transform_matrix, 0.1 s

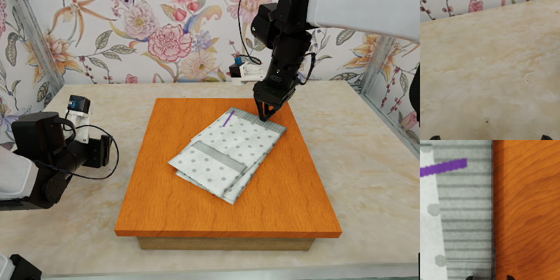R 384 -109 132, 10 12 -99, 79 -61 0, 23. L 369 305 80, 93 -4 -36, -10 -98 -16, 68. Camera -98 38 472, 75 -2 -66, -3 -100 0
right matrix: 0.607 0.789 0.096 0.384 0.780 -0.615 0.120 -0.109 0.154 0.002 -0.988 0.132; gripper: 0.023
left matrix: 0.345 -0.098 0.934 0.369 -0.182 -0.983 -0.036 0.305 0.921 -0.157 -0.357 0.080; gripper: 0.068

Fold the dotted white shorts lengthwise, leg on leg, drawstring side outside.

right matrix: 0.608 0.789 0.090 0.383 0.780 -0.615 0.118 -0.109 0.148 -0.001 -0.989 0.130; gripper: 0.018
left matrix: 0.345 -0.098 0.934 0.369 -0.180 -0.983 -0.037 0.305 0.921 -0.156 -0.357 0.080; gripper: 0.067
